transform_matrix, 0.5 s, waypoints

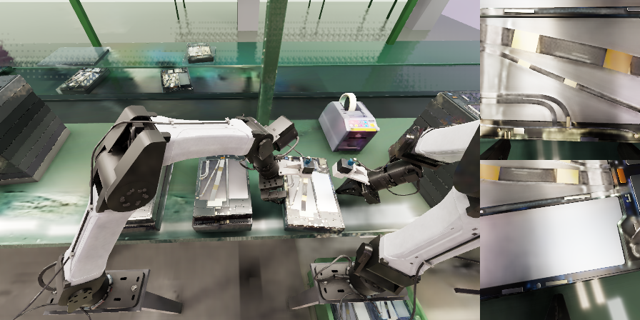R 231 -338 35, 16 55 -82, 97 -25 1, 0. L 247 -149 40, -3 -41 -91, -99 10 -1, 94. Camera -71 -17 557, 64 -3 -77, -3 -100 1
right matrix: 0.200 0.967 0.159 0.231 0.792 -0.255 0.555 -0.338 0.577 0.015 -0.817 0.035; gripper: 0.000
left matrix: -0.095 -0.995 -0.034 0.247 -0.906 0.100 -0.412 -0.149 0.413 -0.008 -0.911 0.040; gripper: 0.094

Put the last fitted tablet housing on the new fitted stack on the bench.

right matrix: 0.209 0.962 0.174 0.230 0.728 -0.272 0.630 -0.323 0.653 -0.005 -0.757 0.045
left matrix: -0.112 -0.993 -0.046 0.246 -0.866 0.120 -0.485 -0.166 0.487 -0.014 -0.873 0.050
